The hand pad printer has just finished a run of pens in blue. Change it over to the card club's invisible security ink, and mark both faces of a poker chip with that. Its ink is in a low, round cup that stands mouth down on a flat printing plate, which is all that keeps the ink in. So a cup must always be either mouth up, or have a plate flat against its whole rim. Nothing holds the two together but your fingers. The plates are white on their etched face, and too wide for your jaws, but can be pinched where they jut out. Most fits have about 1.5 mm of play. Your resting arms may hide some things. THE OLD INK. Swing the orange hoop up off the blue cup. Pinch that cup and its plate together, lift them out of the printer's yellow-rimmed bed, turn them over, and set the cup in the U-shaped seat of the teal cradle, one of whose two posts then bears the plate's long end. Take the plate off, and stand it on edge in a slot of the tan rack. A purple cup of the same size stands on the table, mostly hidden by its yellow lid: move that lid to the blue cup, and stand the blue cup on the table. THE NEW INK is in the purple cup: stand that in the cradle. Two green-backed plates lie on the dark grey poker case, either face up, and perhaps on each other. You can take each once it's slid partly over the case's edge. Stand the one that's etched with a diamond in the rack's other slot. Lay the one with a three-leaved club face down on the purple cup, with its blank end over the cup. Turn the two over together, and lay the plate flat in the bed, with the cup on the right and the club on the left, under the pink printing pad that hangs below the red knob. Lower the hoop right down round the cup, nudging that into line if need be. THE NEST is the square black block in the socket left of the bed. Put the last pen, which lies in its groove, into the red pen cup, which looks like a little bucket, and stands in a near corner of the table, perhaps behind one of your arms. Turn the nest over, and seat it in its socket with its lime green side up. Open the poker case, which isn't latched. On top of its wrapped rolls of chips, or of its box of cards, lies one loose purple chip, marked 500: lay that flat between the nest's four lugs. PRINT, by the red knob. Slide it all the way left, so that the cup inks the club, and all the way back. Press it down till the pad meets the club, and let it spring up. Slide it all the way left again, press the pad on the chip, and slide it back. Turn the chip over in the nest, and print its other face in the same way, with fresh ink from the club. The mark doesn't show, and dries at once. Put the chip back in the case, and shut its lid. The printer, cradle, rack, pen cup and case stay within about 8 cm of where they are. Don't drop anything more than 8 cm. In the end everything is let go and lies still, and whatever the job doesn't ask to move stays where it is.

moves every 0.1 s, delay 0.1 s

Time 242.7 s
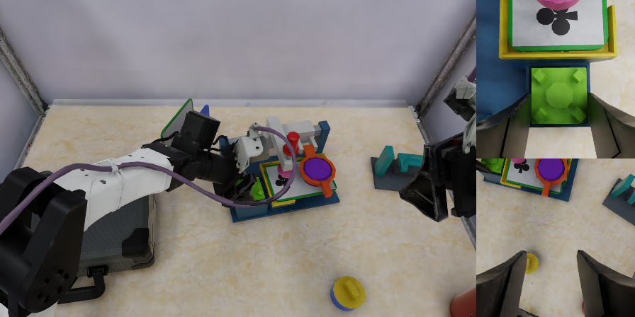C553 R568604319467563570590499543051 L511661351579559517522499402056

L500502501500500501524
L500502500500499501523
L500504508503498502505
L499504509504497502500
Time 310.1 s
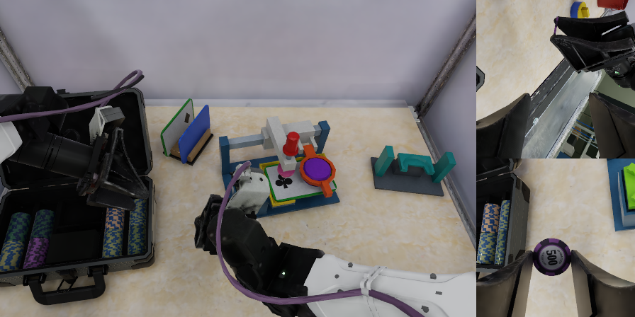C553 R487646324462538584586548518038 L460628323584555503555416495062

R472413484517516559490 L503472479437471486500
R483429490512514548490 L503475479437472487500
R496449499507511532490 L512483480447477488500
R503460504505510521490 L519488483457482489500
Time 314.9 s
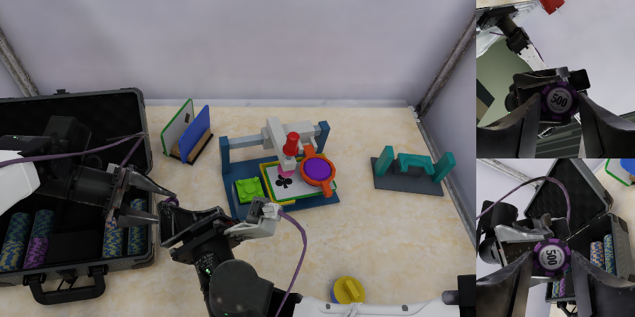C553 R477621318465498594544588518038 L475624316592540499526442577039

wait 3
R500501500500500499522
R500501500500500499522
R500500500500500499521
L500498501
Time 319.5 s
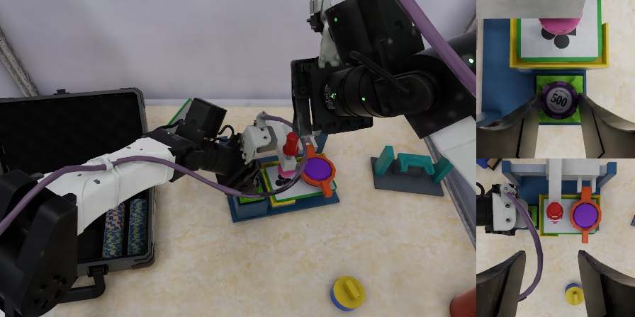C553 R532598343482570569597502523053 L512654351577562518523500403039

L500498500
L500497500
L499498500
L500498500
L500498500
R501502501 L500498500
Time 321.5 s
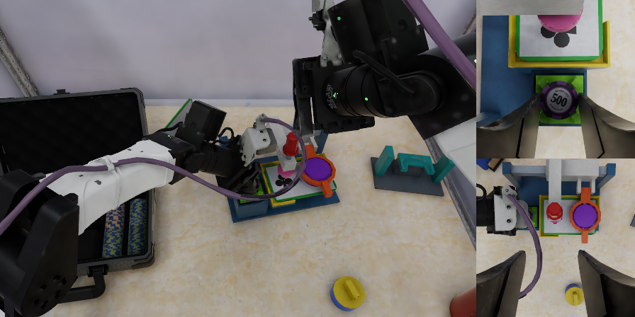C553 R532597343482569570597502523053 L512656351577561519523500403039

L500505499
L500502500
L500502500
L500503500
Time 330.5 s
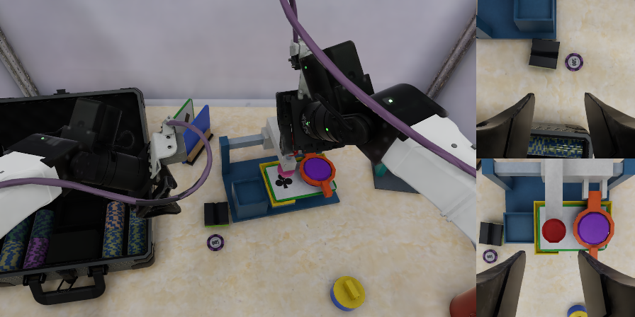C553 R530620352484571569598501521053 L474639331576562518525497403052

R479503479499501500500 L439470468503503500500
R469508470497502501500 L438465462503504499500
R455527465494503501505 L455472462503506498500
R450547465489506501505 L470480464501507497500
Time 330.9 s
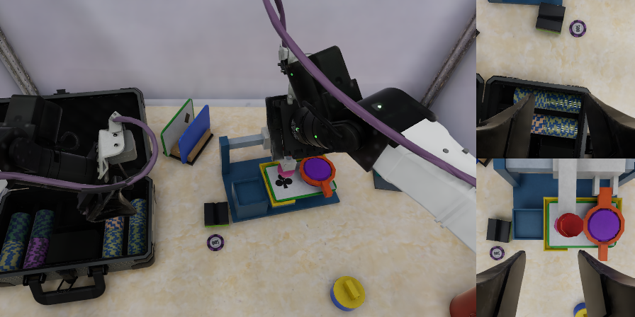C553 R523620347482571568597502523053 L453633327574564522530499404052

R450568470486509499510 L490489472500508497500
R449583474484511497507 L499492480500507496500
R449587474485512495511 L504492487501505497500
R448581475488513496507 L505492491502504497500
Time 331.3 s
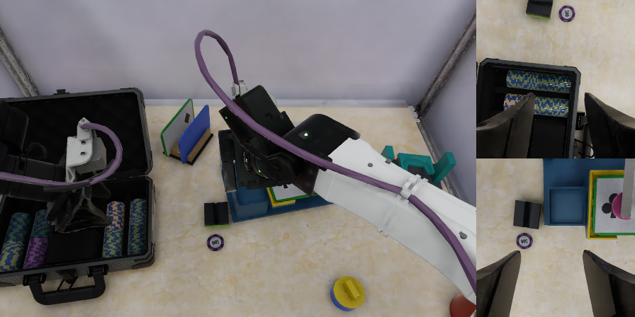C553 R506636339484579559598505520064 L448631321575564519526498403052

R455569481492512497508 L504493494502503497500
R461557490496512499500 L504493494502503497500
R477542503500510501500 L503493495502502498500
R488534512502508501500 L502494497
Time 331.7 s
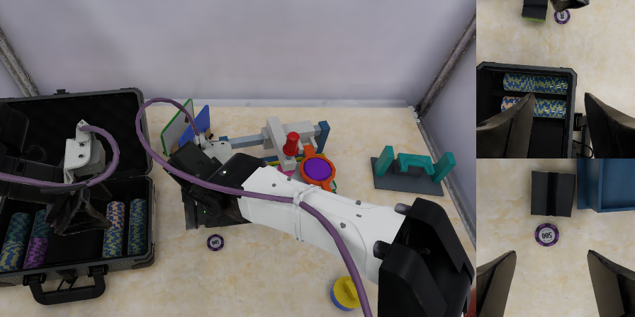C553 R492661331493587548599501513073 L448630319576563517523498403052

R496524514503506501500 L501496498
R500519513504504501500 L500498500
R501512508503503500500
R504508506503503499500 L500502501
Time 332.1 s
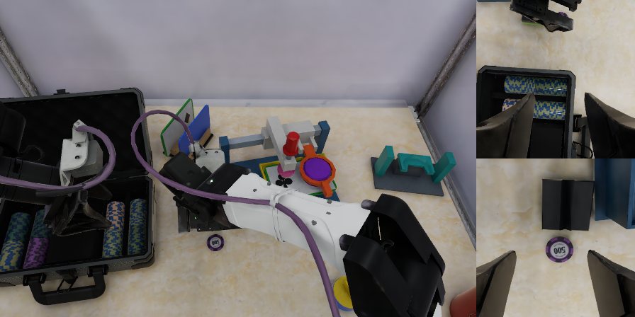C553 R488668333492587549599503511073 L449628319577562517522500403052

R508509502501503498500 L500502501
R509509501501503497500 L500502501
R510510500500503497500 L500502501
R510510499500503496500 L500502501
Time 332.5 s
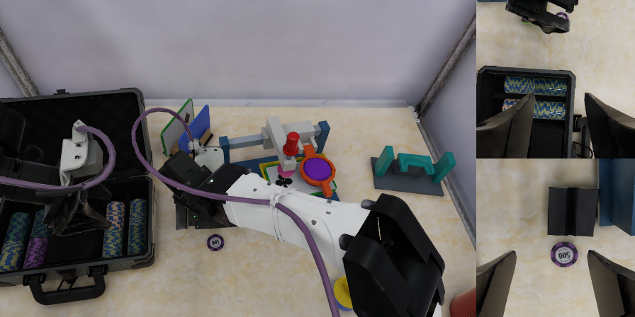C553 R487667335491586551599505510073 L449628319577562517522500403052

R510510499500503496500 L500502501
R508508499500502497500
R505505499
R502502499
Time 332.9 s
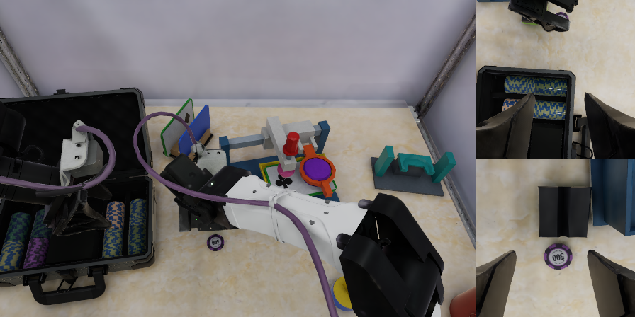C553 R489670334494586551600502508073 L449628319577562518522500403052

hold
hold
hold
hold
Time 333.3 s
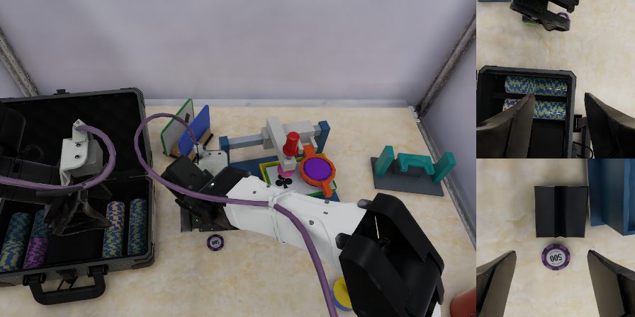C553 R490670335495586551600501508073 L449628319577561518523500403052

L499502500
R500502502 L499502499
R501504504 L499502499
R504510509499501500500
R506514511
R506516511
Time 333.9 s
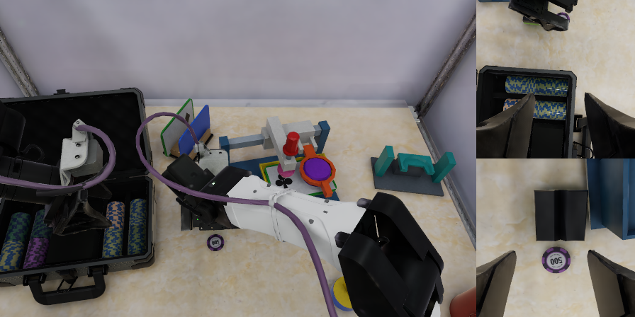C553 R490671336495585552600502506073 L449628319577561518523500403052

R503514509
R499511506
R497509505
R497509504
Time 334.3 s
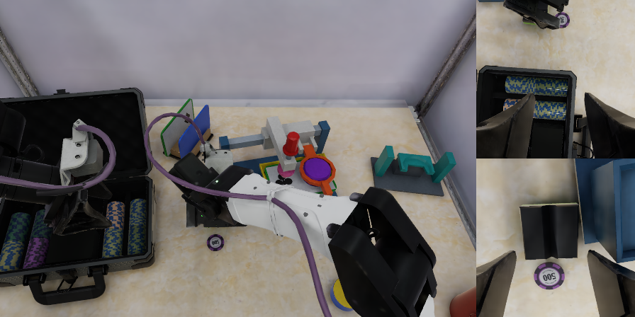C553 R492675339497586552600501504073 L449628319577561518523500403052

R498508503
R497507503
R498507503
R498506502
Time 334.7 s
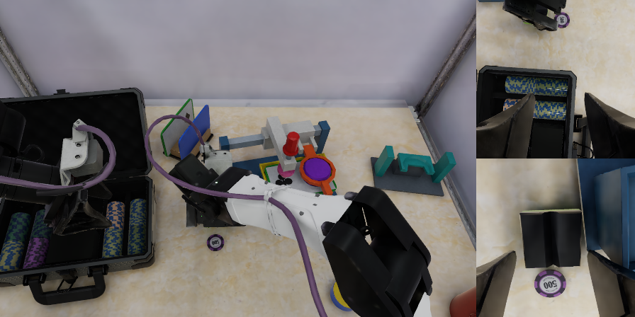C553 R491677340497585552600501504073 L449628319577561518523500403052

R499505501
R500503501
R500503500
R500503500
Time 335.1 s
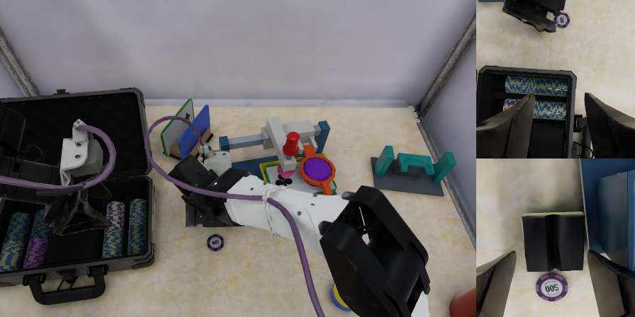C553 R491678341496585552600502505073 L449628319577561518523500403052

R500503500
R501502500499498500460
R501501500499499500460
R500500500499500500460
R499499498499500500460
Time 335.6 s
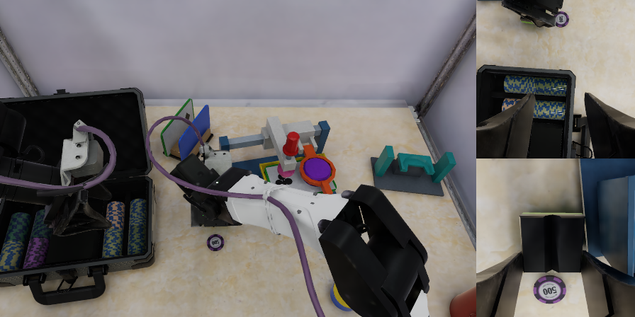C553 R491679341496586552600501506056 L449629319577562518523499403052

R499499499499500500460
R499500498499500500460
R499499498
R499499499
R499499499
R499499499
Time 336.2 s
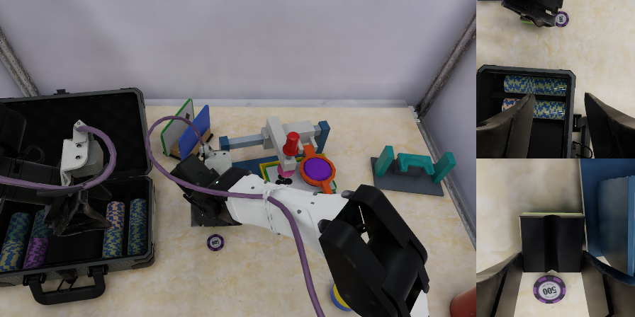C553 R491679341496586551600501506056 L449629319577562517523499403052

R499500499
hold
hold
R498495498 L501498500494496498500
R497489497 L502497500489493496500
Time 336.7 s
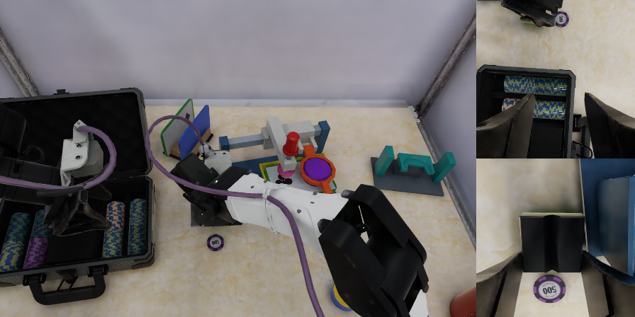C553 R491678341496586551600501506056 L449629319577562517523499403052

R495477495501499501490 L505493499474485492506
R493464495502498502490 L508488500463478488506
R488450492508488505490 L510480501454472486509
R482437488513478509490 L512475499449468484505
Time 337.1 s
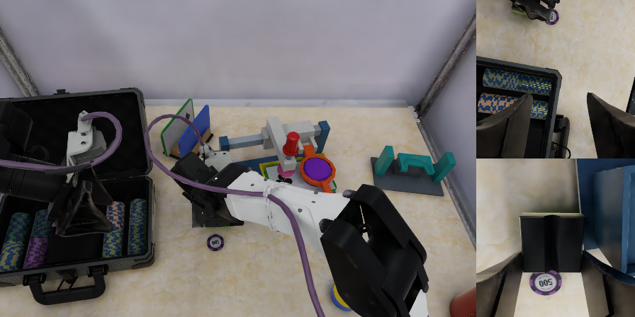C553 R493677339498588548600499507056 L449630318577562512534475409058

R477425482522462512490 L514472497446466483508
R471418480529451516490 L515470496444465482506
R466417483538445517490 L515470497442466483509
R462419487544444517490 L516469498441466483506
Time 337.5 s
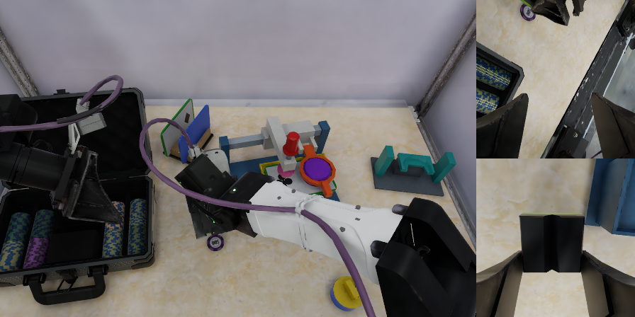C553 R491664331477582552593502537056 L451628317581558507552433447067

R461422488550446516490 L515468500441467484508
R461421486555448515490 L515468500440467484505
R462417485560452515490 L515468501441468485508
R463411484564455516490 L515469502441469486505
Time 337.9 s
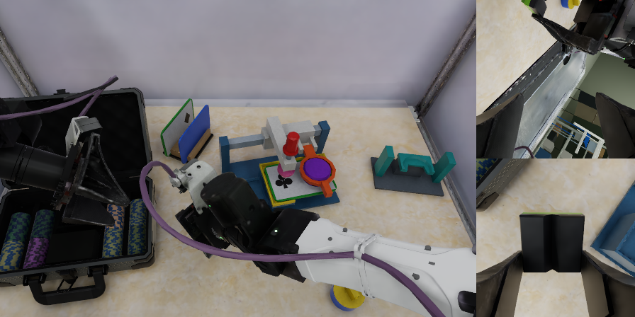C553 R486652325442561555563490577056 L455624316586551502551414507076

R465407484568460518490 L521477502451474487506
R469405483569464519490 L526486502459479489500
R475413484561472519490 L527492503474486491500
R480419485552479518490 L526489505489492493500
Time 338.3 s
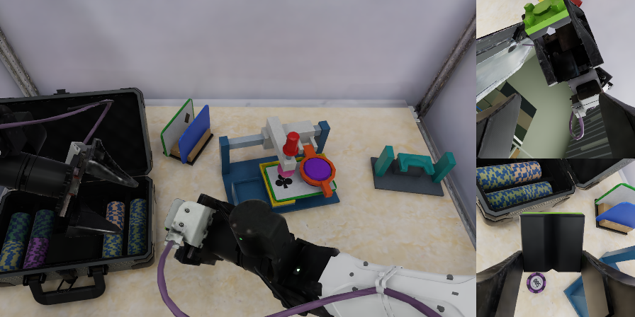C553 R478640320418530549532453582056 L459622315589545501536428559082

R486429489538487517490 L519485505499495494500
R492442490526492515490 L512484505503497495500
R496455491517495512490 L507484504503498495500
R499465491512497510490 L506485502504499495500
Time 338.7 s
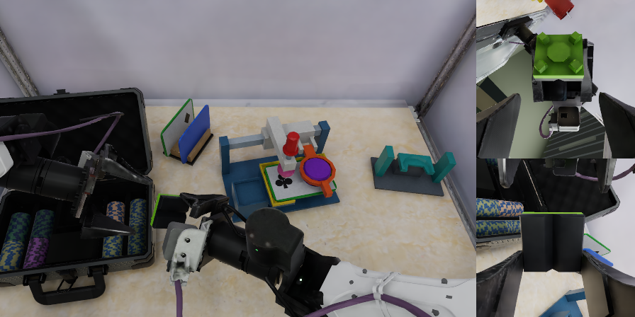C553 R474629318410510543526433570056 L463622316590544502532432566082

R500470491509498509490 L506485501504500495500
R500471492508498509490 L505485500504500496500
R500472493507499509490 L505487499503500496500
R500472496506499509490 L503490499503500497500
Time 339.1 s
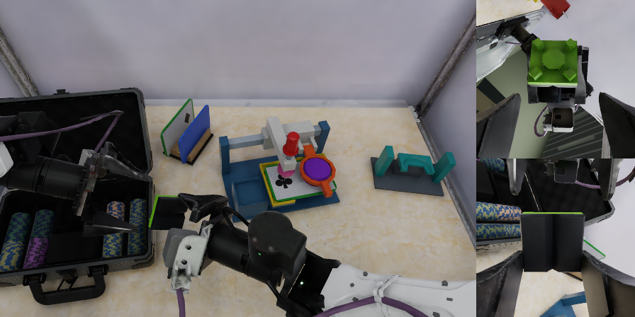C553 R474627317409507541525430567056 L464621317591542503530431566082

R500478499505500507490 L502493500
R500487501503500505490 L500498501
R500497501
R500503501
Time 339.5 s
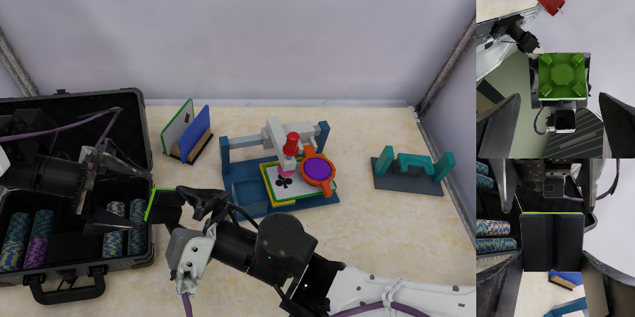C553 R474619316409497541531429563056 L465618316592539504528429564082

R500506501
R500506501
R500506501
R500506501
R500506501
R500506501
R500505501
R500505501
R500505501 L504502501
R500505501 L508502500500501501500
R500505501 L513503500501502502500
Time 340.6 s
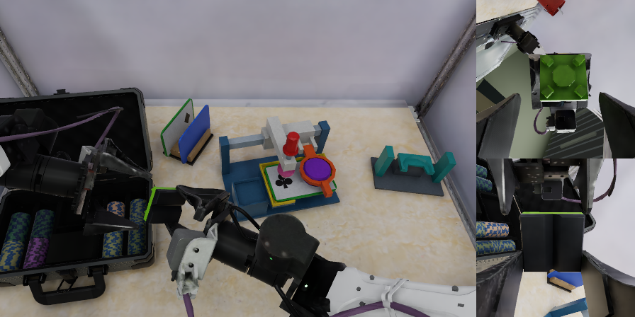C553 R474619316409496541531429563056 L465618316592539504528428564082

R500504501 L515503499
R500503501 L514504500
L511504500
L509505499500499502500
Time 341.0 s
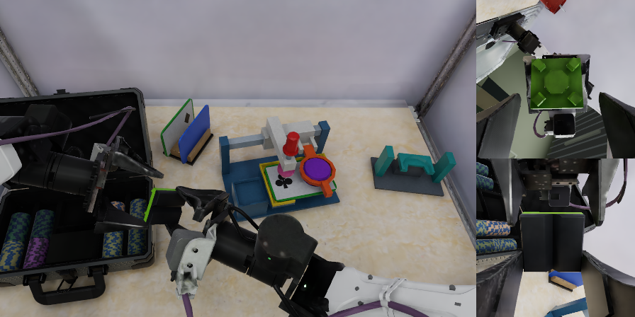C553 R474620316409497541530429564056 L470619317592539501530428562082

L509504497
L509503497501500503500
L508503497501500503500
L505503498501499503500
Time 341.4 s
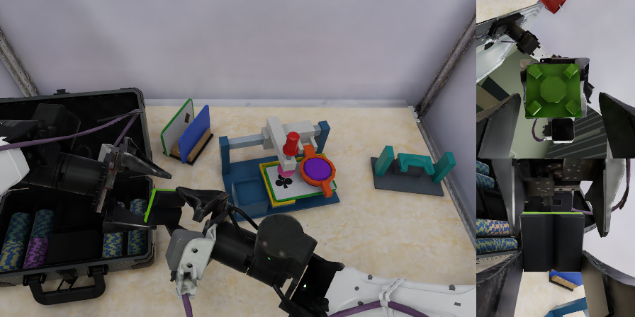C553 R474620316409498541530429564056 L473619317592539501530428562082

L502504498501499503500
L500504498500498503500
L499504497500499503500
L499504497500499503500
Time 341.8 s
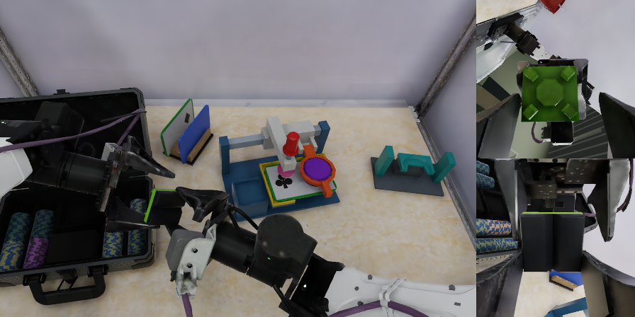C553 R474621316409498541530429564056 L474619317592539501530427562082

L499504497500499503500
L499504497500499503460
L500503498500499502460
L500502499500499502460
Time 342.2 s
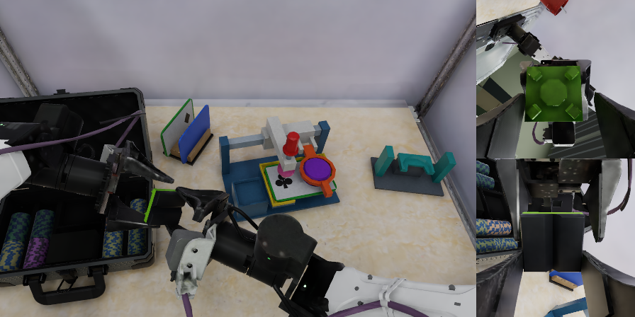C553 R474620316409498541531429564056 L473620316591541501531428562064

R499501498 L501499500500500500460
L501499500501500500460
L501499500501500500460
hold
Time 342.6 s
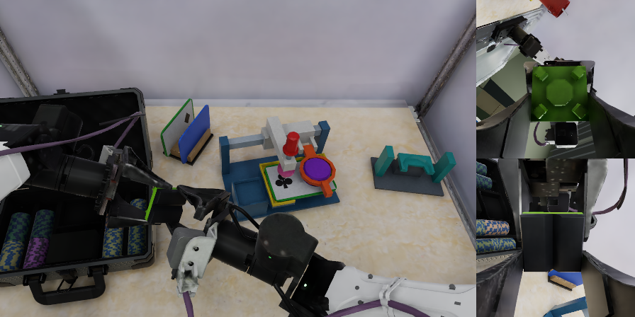C553 R474620316409497541531429563056 L473620316591541502532428562056

hold
hold
hold
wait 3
R499500499499500499522
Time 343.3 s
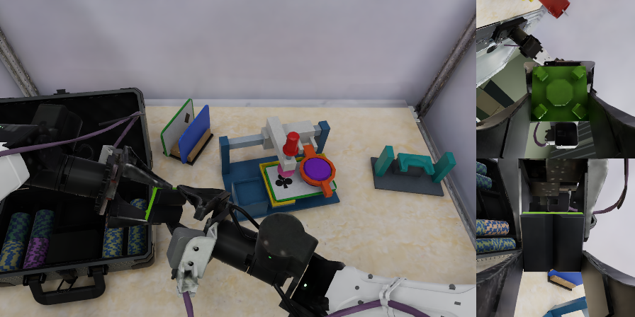C553 R474620316409497541531429563056 L473620316591542502532428562056

R499500499499500499522
R499500499499500499521
R500496500
R501493502 L497500500
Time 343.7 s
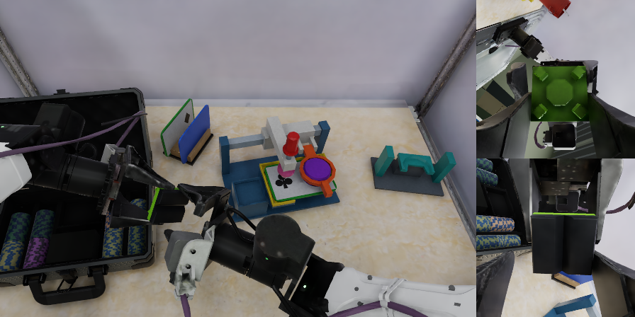C553 R474622316409500541529429565076 L474620316591542502532427561056

R501492502 L497500500
R501493502 L497500500
R508493499
R514493496
R530494490500501502500
R545499485497502501500
R555501495486509498500 L503502503504503500490
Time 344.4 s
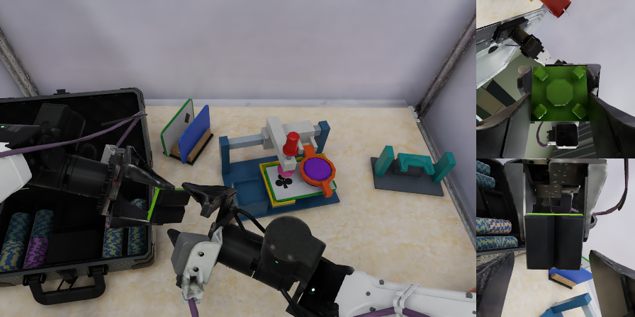C553 R478619313409498541530429564076 L474620316591542501532428561056

R558498508475515497500 L507505507511505501490
R558497527463525496491 L516511515525512503490
R558503538453532495491 L524518525538517505490
R558506545447538495488 L533524533549522507490
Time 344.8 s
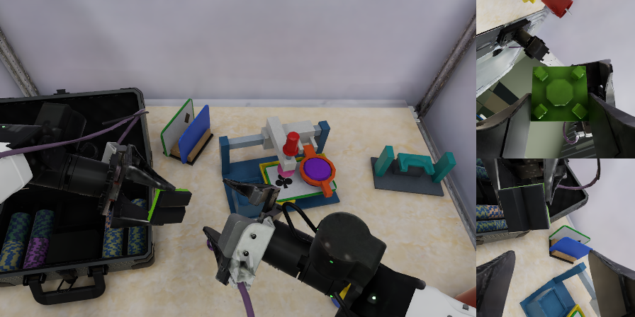C553 R493611315414504551540442571071 L475621316591542501535423553056

R562514544444542496494 L536527540557524507490
R566521541444546497490 L536528544562524507490
R567526538445548497494 L536527547565524506490
R567527534448550498491 L537527549566523506490
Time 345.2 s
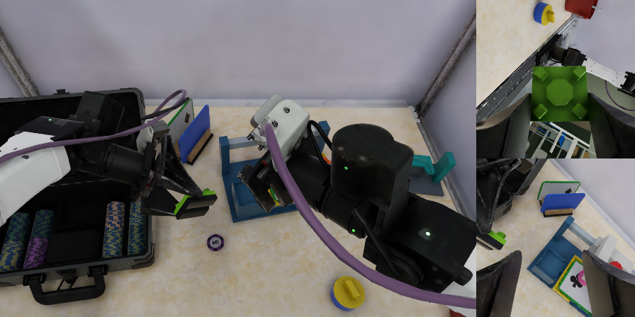C553 R509603331437529572568476570059 L485628323588547499547412506056

R568522531452552499495 L538526551567523505490
R559520520461544499494 L539525553568523504490
R549519511469536498500 L540523554569523503490
R534522499479523497500 L541521556570522503490
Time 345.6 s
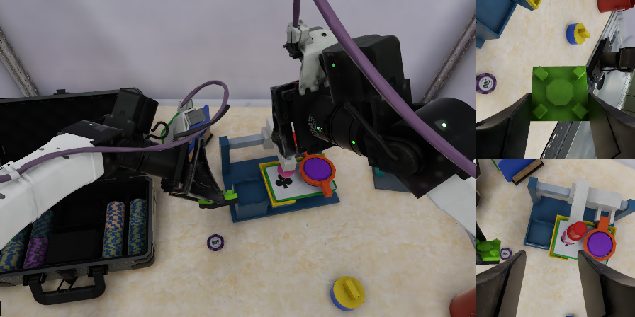C553 R524602344468558575592501539051 L494638331586550504545426450056

R522519495486514496500 L543519557571521502490
R514516495492508496500 L540519554566518501490
R511511500495506497500 L536522550560516501490
R508507503498504497500 L526528539545510500490
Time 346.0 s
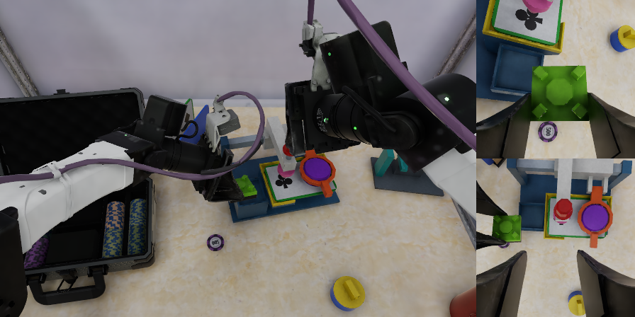C553 R529606342478568570596504527051 L505644342587548512530468410056

R507506505499504497500 L519531531532506500490
R507505505499503498500 L513526523521502500490
R505504505 L511518519516500499490
R504501503 L510508516513499499490
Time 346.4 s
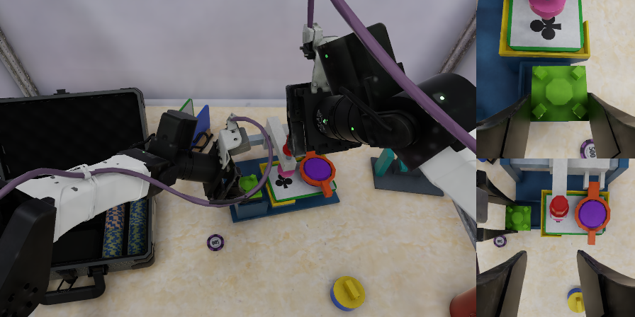C553 R531608342481570569597503524051 L508653347587546516522491403056

L509503514510499499490
R499498500 L509502512508499499490
L509503511507499499490
L509503510506499500490
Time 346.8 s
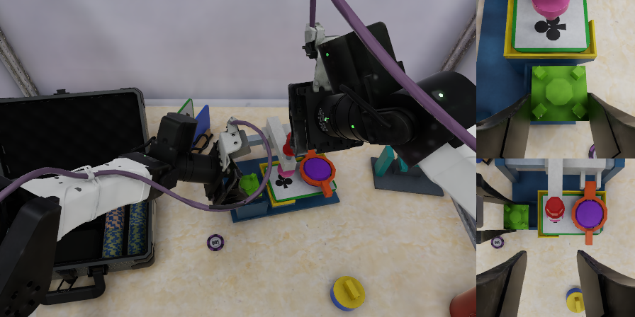C553 R532608343482570569597502523051 L508654348588544518522495403056

L508504510506499500490
L507503508505499500490
L506499508504499499490
L503495507504499499490
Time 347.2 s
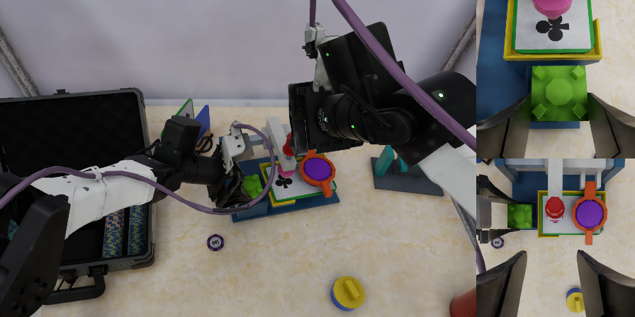C553 R532608343482570569597502523051 L510656349587545519522498402056

L502493505503499499490
L501495503
L501496501
L501497500
